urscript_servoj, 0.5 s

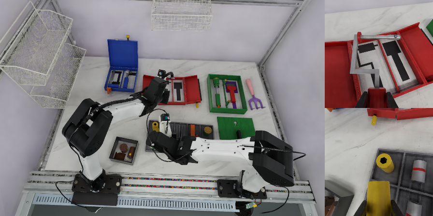R joints 73 97 56 -13 29 57, 198 59 91, 61 34 -71, 21 -94 -27, 27. L joints -36 105 63 2 -14 -15, 425 44 115, 75 -25 -61, -27 -96 6, 21. Camera -110 45 853, 51 0 -86, 3 -100 2
servoj([1.2733, 1.6927, 0.9782, -0.2344, 0.5123, 0.9917]) # right
rq_move(181) # right
servoj([-0.6226, 1.8287, 1.1060, 0.0425, -0.2501, -0.2679]) # left
rq_move(197) # left

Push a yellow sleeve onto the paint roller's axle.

servoj([1.0176, 1.4620, 0.7576, -0.0425, 0.0342, 0.6575]) # right
rq_move(255) # right
servoj([-0.6101, 1.5210, 0.7051, 0.3181, -0.0141, -0.0464]) # left
rq_move(255) # left
